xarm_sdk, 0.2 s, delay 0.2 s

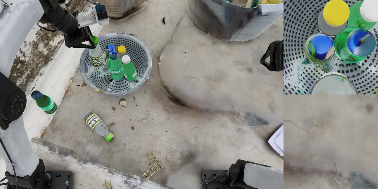R 274 -353 306, 44 0 -90, -1 -100 -1, 61. L 417 151 196, 12 -43 -90, -97 -26 -1, 29. Camera -19 -6 742, 41 -1 -91, -1 -100 1
right.set_servo_cartesian([273.8, -353.5, 305.5, -179.5, -26.1, -0.8])
right.set_gripper_position(552)
left.set_servo_cartesian([417.4, 150.7, 196.0, -179.6, -26.5, -75.3])
left.set_gripper_position(260)

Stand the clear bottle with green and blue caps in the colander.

right.set_servo_cartesian([274.8, -353.7, 304.0, -179.4, -25.8, -0.8])
right.set_gripper_position(546)
left.set_servo_cartesian([417.1, 147.0, 183.4, -178.9, -27.1, -75.2])
left.set_gripper_position(212)
